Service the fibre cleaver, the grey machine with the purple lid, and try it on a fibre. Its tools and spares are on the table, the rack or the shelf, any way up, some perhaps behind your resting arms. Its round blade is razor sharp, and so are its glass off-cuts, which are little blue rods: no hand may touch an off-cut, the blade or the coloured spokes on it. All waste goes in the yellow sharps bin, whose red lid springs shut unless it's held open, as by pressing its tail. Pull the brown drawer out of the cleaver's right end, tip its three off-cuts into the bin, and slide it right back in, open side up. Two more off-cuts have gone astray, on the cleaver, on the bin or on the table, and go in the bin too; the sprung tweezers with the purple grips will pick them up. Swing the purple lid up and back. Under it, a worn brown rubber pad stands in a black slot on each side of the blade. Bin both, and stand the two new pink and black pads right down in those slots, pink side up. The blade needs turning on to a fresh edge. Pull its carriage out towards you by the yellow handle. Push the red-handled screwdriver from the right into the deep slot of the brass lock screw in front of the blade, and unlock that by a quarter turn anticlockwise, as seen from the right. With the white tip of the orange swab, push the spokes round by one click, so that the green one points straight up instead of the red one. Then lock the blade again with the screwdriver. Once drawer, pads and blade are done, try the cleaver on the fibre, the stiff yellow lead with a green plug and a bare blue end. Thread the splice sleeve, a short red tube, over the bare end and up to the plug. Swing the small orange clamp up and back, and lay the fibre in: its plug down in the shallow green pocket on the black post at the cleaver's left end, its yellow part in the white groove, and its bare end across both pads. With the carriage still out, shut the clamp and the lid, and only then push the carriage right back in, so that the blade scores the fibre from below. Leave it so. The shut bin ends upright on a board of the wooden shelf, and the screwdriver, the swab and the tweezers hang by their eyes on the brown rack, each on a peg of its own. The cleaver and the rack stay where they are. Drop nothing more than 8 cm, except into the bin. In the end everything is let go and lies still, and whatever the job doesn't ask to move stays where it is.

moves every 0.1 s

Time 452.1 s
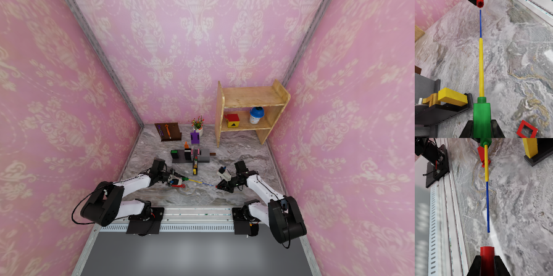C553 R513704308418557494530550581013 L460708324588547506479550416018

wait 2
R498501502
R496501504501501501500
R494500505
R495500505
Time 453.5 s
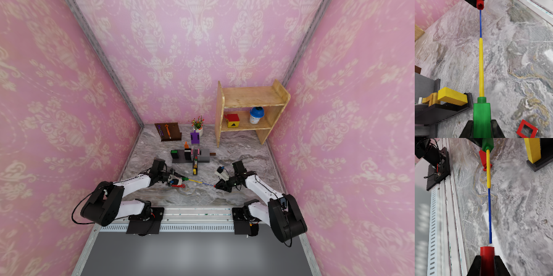C553 R510705309417556494528551581013 L460708324588548506479550416018

R499501502
hold
hold
hold
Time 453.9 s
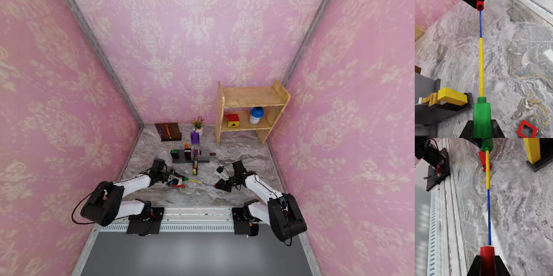C553 R510705309417556494528551581013 L460708324588548506479550416018

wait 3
R499502502
R498503504500500501500
R496503505
R495502505
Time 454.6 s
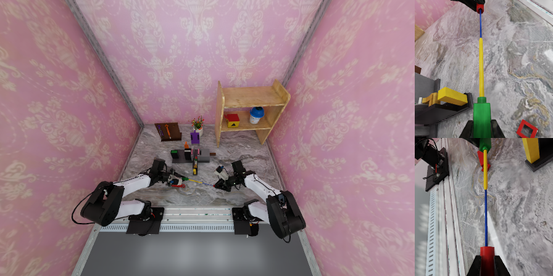C553 R509706310417556494528551581013 L460708324588548506479550416018

R493500504
R493500503500500502500
R493501502
R494502501
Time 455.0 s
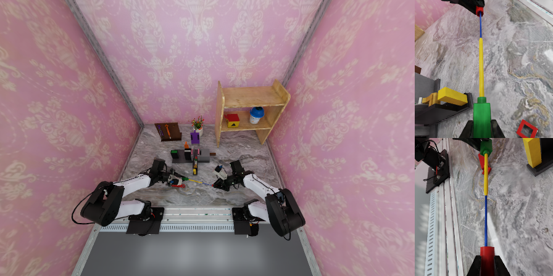C553 R507706311416555493527552581013 L460708324588548506479550416018

R496501501
R498500501
hold
hold
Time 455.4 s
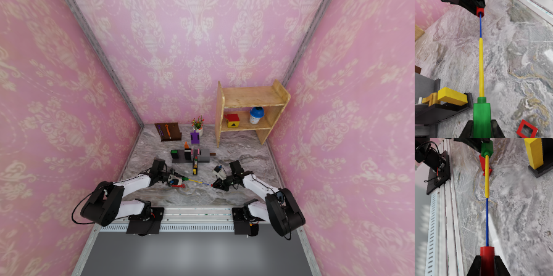C553 R506706311416554493527552581013 L460708324588548506479550416018

hold
R490497511503501500500
R480494520505503500500
R474494522505503500500
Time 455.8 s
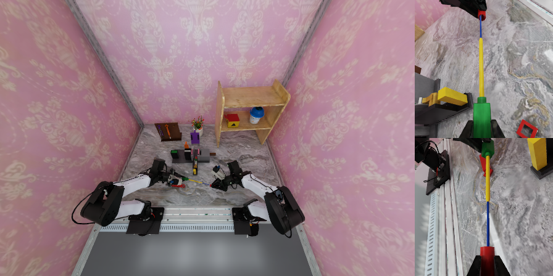C553 R503707311417555492527552581013 L460708324588548506479550416018

R472492524505504500500
R471491523505504501500
R471492521505504501500
R471492521505504501500
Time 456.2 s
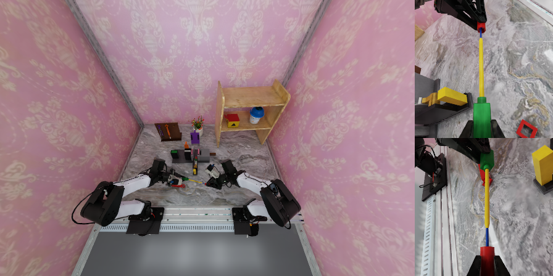C553 R496707314417556493527551581013 L460708324588548506479550416018

R471492521505504501500
R468491522505504502500
R467491522505504502500
R464492522504504503500
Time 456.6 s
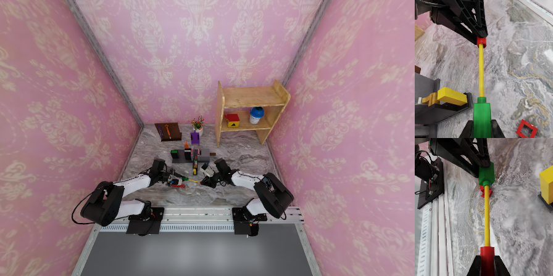C553 R487708316418557493528551581013 L460708324588548506479549416018

R461492522504504503500
R460492522504504503500
R463492521504503503500
R471492519504503503500
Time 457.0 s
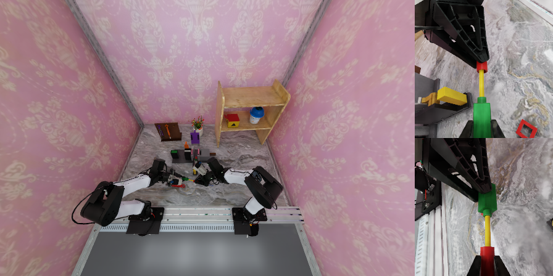C553 R477708319418556493528551581013 L460708324588548506479549416018

R476492517504503503500
R479492515504502502500
R483492513504502502500
R484492513504502502500
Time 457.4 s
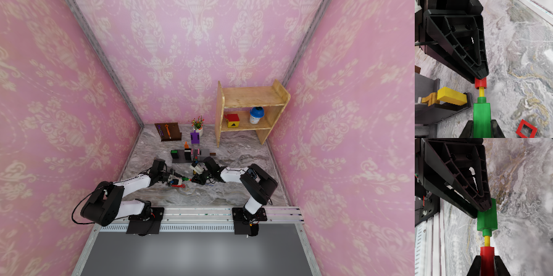C553 R472709321418556494529551581013 L460708324588548506479549416018

R486493511504501502500
R487493511504501502500
R489492511504501503500
R492492510504502503500
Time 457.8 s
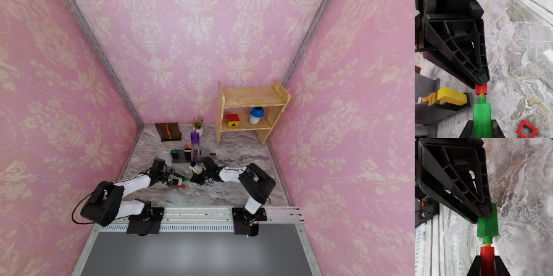C553 R470709321418556494529551581013 L460708324588548506479549416018

R494494508503501502500
R496497506
R497499503501500501500
R498500501
R498501501
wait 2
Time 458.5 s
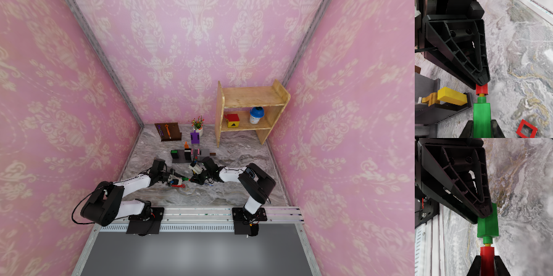C553 R470709321418556494529551581013 L460708324588548506479550416018

R498500502
R498500502
hold
hold
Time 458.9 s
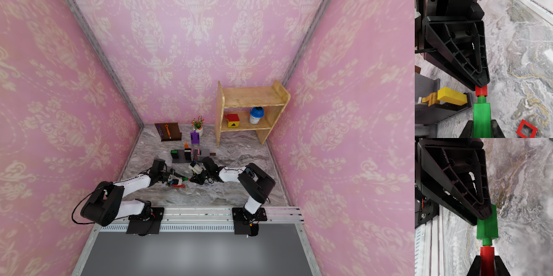C553 R470709321417556494528551581013 L460708324588548506479550416018

hold
hold
hold
hold
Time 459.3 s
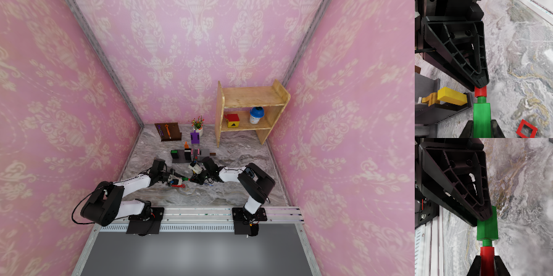C553 R470709322417555494528550582013 L460708324588548506479550416018

R501501500499500500519
R501501500499500500519
R501500500499500500513
hold
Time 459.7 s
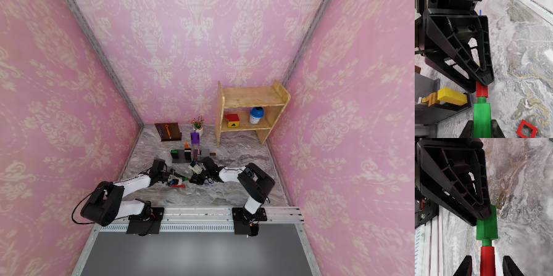C553 R470709322417556494528551581032 L460708324588548506479550416018

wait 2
R505486506501499501500
R511473512503499501500
R516464514504499501500
R517454517505499503500
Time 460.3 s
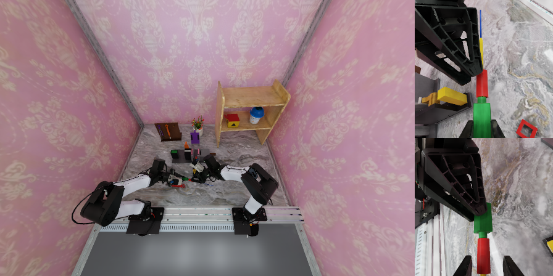C553 R473705324417556495529551581032 L460708324588548506479550416018

R514456514505498503500
R513463511504499502500
R508476506503498501500
R505483502503498501500
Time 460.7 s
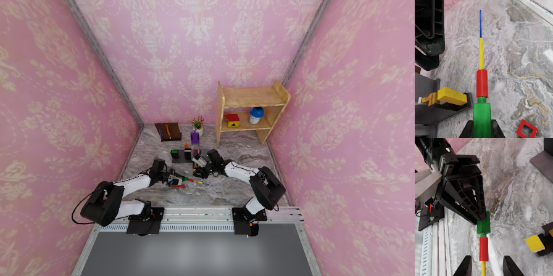C553 R477697328417555496529549582032 L460708324588548506479550416018

R502490499501498501500
R501493499
R500495499501499501500
R500497498500499500500
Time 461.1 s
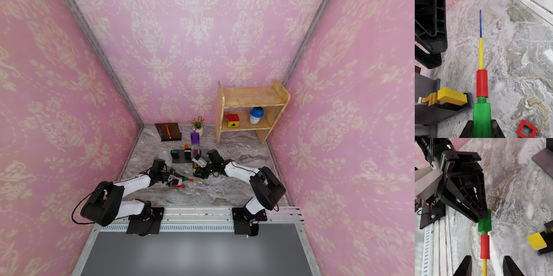C553 R477697327417555495528550582032 L460708324588548506479550416018

R500500497
R500503497499499500500
R501503497
R501502498
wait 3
R507495509502503498500
R515490519505507496500
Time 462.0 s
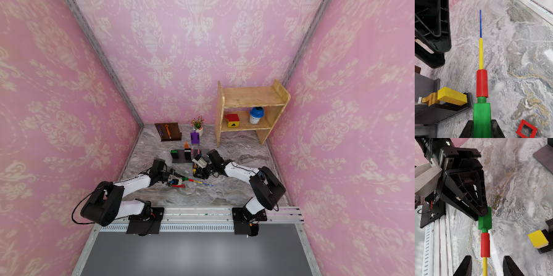C553 R478698327417556495529551581032 L460708324588548506479550416018

R523485528509511494492
R528477537513514493492
R527472539516514493495
R528471539516514492493
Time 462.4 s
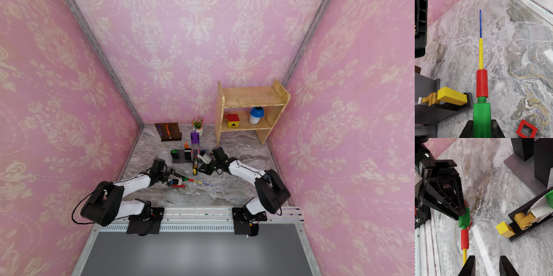C553 R485695335421561509542542580023 L460708324588548506479550416018

R530474539515514491494
R530476537514514491500
R531475538515514491494 L497493505499499501490
R531474538515514490494 L494486510497498501490
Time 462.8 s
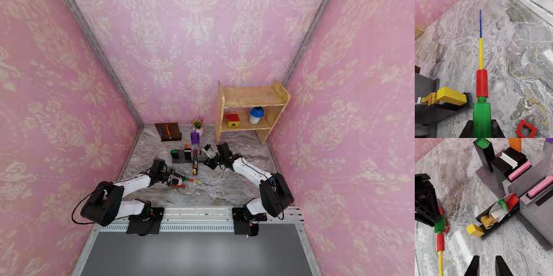C553 R493690345428565525555530578015 L460708324587548506479548415018

R531473538515514490500 L492481514497497501490
R531471538515514491495 L489474520495496502490
R532471536515514491495 L486472521493496503490
R533471536516514491500 L484470523490495504490
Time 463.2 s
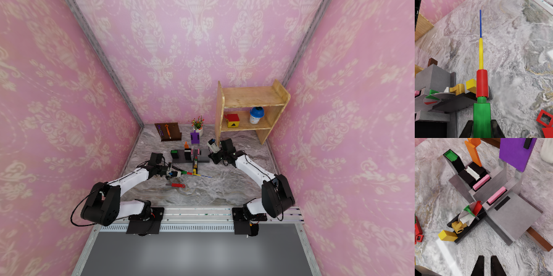C553 R502686355438567541566518573008 L457698333586550510484547413018

R525474528513511493500 L487482513491497503490
R521475524512510494500 L486488511488497503490
R520474523511509494500 L484490513486496504490
R521473525512510494500 L482483523486494504490
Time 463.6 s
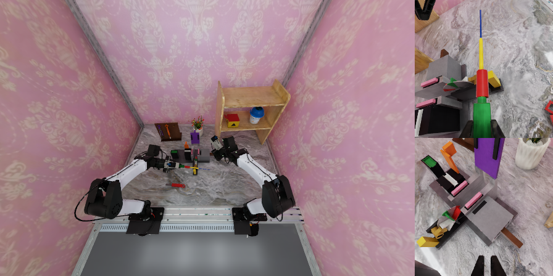C553 R507683361445567550573509568008 L453692341584553511487539409018

R518475521511508495500 L486485517490496503490
R513480514508505496500 L485491516488496504490
R509482510507503498500 L482496519486495505490
R507482508506503498500 L479494528485493506490
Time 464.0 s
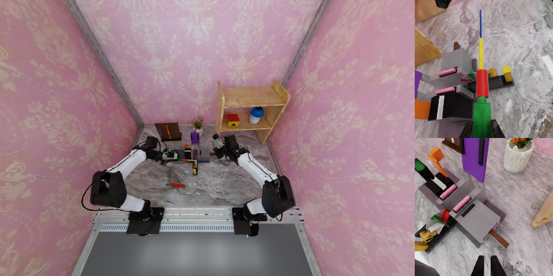C553 R510682364449567554575505566008 L449686351583555510492530405018

R506482508506503499500 L482496520489494505490
R505482507506503499500 L482502519488494506490
R504484506505502499500 L480508521485493506490
R504488503504501500500 L477510531484491507490
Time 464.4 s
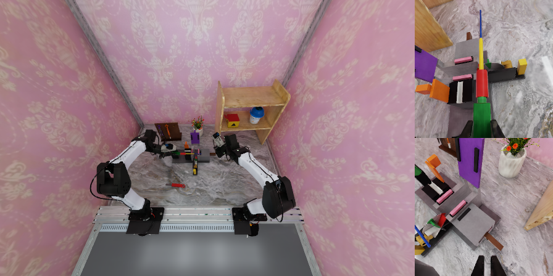C553 R510679366450565558577501564008 L445685361580559511497522402018

R503494501 L480509523487493506490
L482513516487494505490
R500502499 L485515512488495504490
R499503499 L485518514488496504490
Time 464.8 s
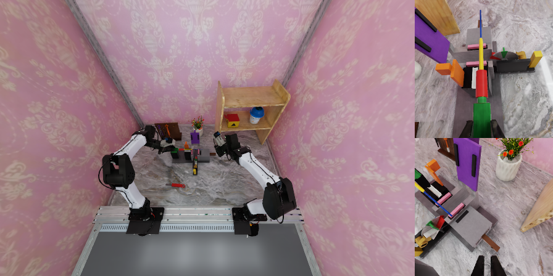C553 R511677366451564559577500564008 L441687369578562510502513401018

R499503499 L486517512489496503490
R499503499 L487514509491497503490
R499503499 L490513504493498502490
R499503499 L492513501494500501490
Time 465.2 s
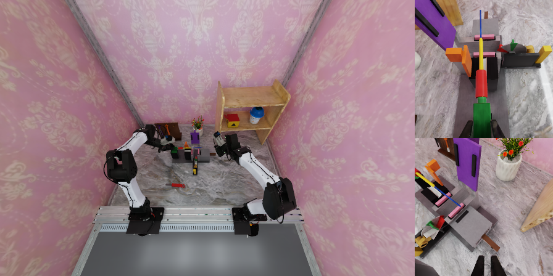C553 R511677366451564559577500564008 L439690373577563508504508400018

R499503499 L494514499494501500490
R499503499 L494514499495502499490
R499503499 L495512499496502499490
R500503499 L495510499496502498490
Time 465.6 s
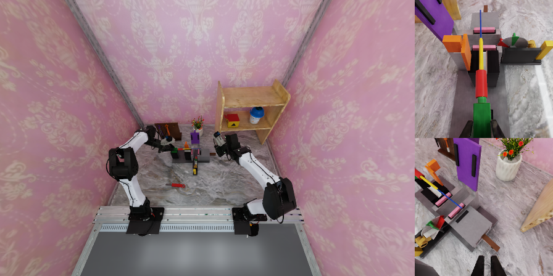C553 R511677366451564559577500564008 L438694374577564506504504400018

R500503499 L497506498497502498490
R500503499 L498503498497502498490
R499502499 L498502497498501498490
L499501497498501498490
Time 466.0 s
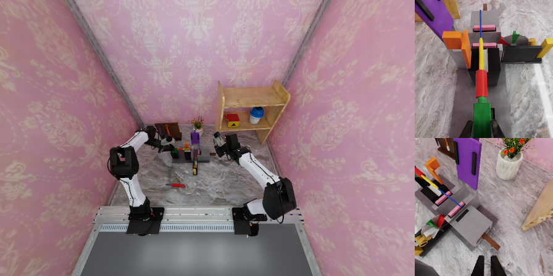C553 R511678366451564559577500564008 L438695374577563505503504400018

L499501496497501498490
L498502496497501499490
L498501497
L499501497
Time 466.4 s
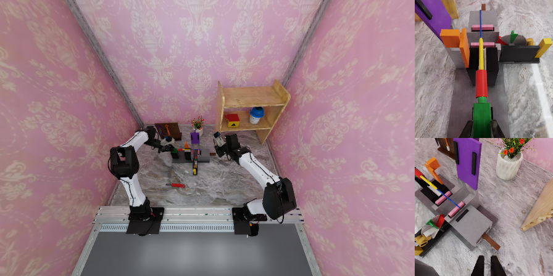C553 R511678366451564559577500564008 L437696374578563503502502400018

hold
hold
hold
hold
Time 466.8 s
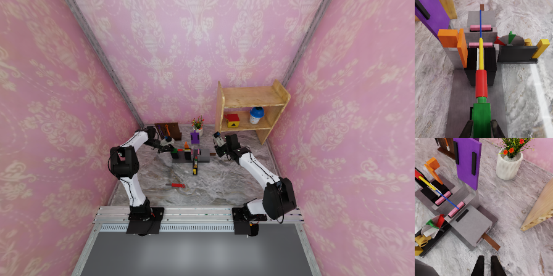C553 R511678366451564559577500564008 L437696373578562502502501400018

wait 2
L499503501
L499506501500501499490
L498507501
L498509502499501499490
L497508502
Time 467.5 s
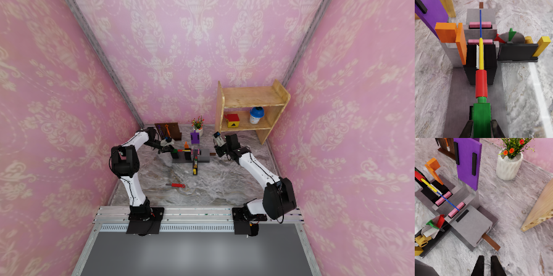C553 R511678366451564559577500564008 L437698373579562501501500400018

L498507502499501499490
L498504501
L499502500
hold
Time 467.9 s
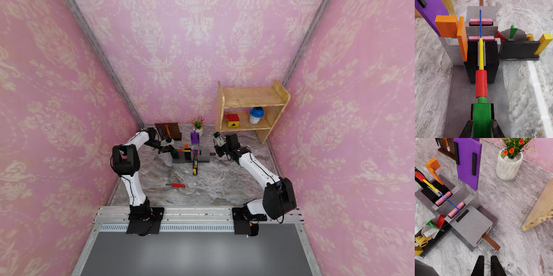C553 R511678366451564559577500564008 L436699374579561500500500400018

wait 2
L499502499
L499503499
L499506499499501500490
L499508499
L499509499
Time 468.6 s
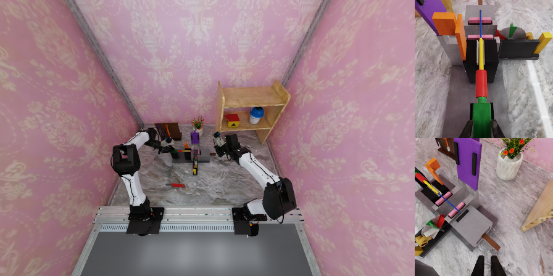C553 R511678366451564559577500564008 L436700374579561499499499400018

L499508500498501500490
L500506500
L500505500
L500504499
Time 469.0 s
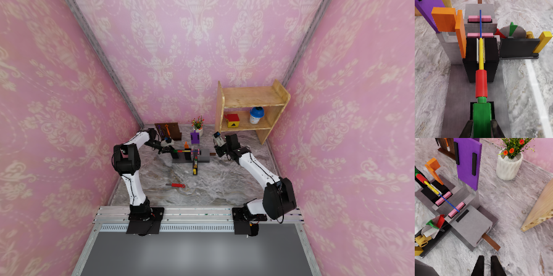C553 R511678366451564559577500564008 L436701374579561498499498400018

L500504499
L500504499
L500504499
L500504499
L500504499
L500503499
L500503499
L500503499
L500503499
L500503499
L500503499500500501516
L500503499500500501516
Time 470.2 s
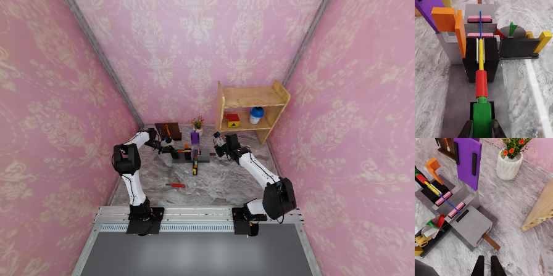C553 R511678366451564559577500564008 L436702374580560498499498400025

L500503499500500501512
hold
L499498500
L499497501
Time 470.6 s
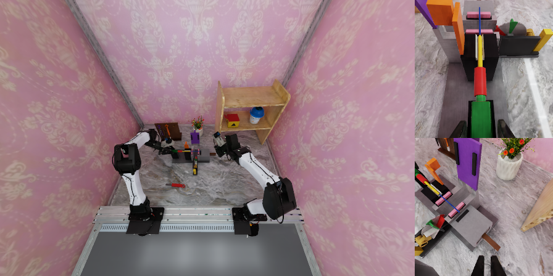C553 R511678366451564559577500564008 L436703374579561497499497400032

L498481499
L498465498501499501500
L505460506500496508495
L512457514499493513495
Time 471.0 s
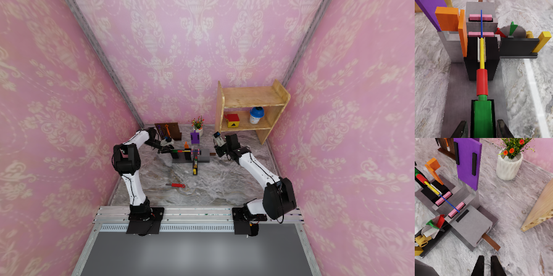C553 R511678366451564559577500564008 L436699375577564498500497400029

L520468523499490517488
L527482527498489518491
L519492523498490515495
L518493527499489515491
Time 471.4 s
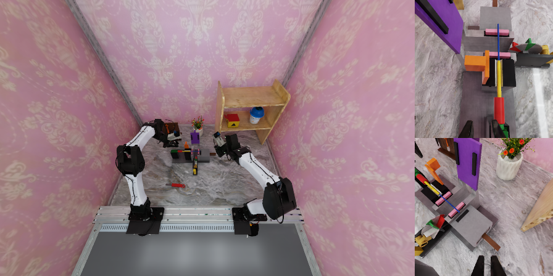C553 R511678366451564559577500564008 L445692381566575502505498400017

L519495529498489516491
L514497524498491513500
L517499517498492511500
L515501510497493509500
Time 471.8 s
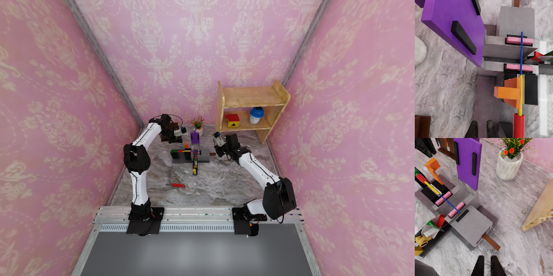C553 R511678366451564559577500564008 L452691388556583507512500401010

L515501512498494508500
L515501513499495507500
L510500508500496505500
L507501504500497503500
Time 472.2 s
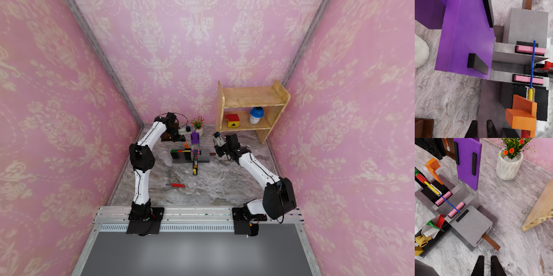C553 R511678366451564559577500564008 L456692390550586508515500401010

L506502502500497501500
L507502503
L509503502
L511503502
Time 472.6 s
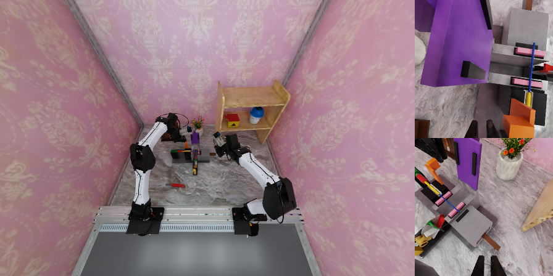C553 R511678366451564559577500564008 L458693390550587507516498401010

L511503503
L509503504
L506501505
L503501505
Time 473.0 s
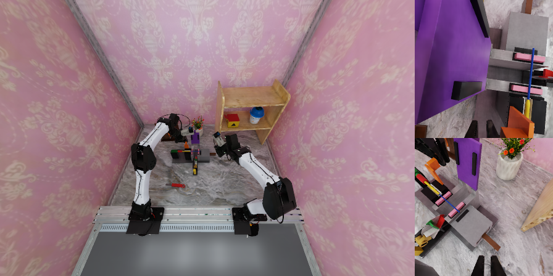C553 R511678366451564559577500564008 L460693389550587507517498401010

L502501504
L502501504
L502500503
L502499503
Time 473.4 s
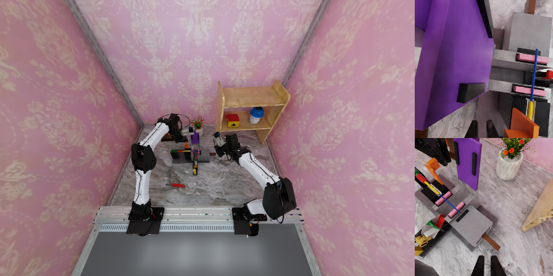C553 R511678366451564559577500564008 L460694390550587508517499402010

L501499501
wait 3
L501495495
L501491490
L501487485
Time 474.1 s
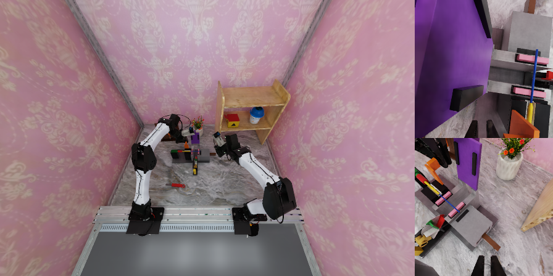C553 R511678366451564559577500564008 L461695389549587507517498402010

L501480481
L500474480504500499500
L500472478504500499500
L501476478504500498500
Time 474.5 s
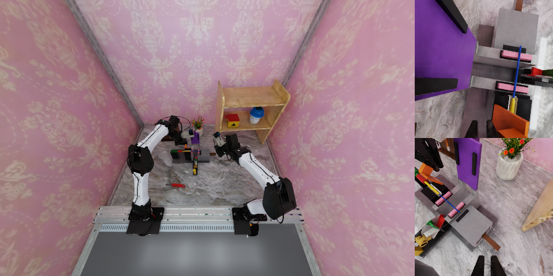C553 R511678366451564559577500564008 L460693383548587507518498402010

L502482478504500498500
L502489477503500498500
L502492478503500498500
L502494480503500498500
